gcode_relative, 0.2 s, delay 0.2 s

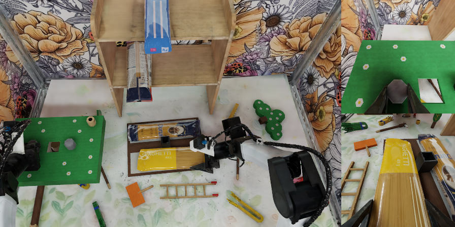R 351 -82 46, 3 85 -53, 100 -1 3, 81. L 331 425 203, 79 2 -61, 3 -100 0, 28. Camera -8 14 926, 53 -2 -85, -2 -100 1

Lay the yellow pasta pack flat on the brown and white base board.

T1 G91 G1 X2.5 Y0.9 Z-6.3 A-0.1 B0.0 C0.3 S69.4
T2 G91 G1 X0.0 Y0.0 Z0.0 A0.0 B0.0 C0.0 S0.0
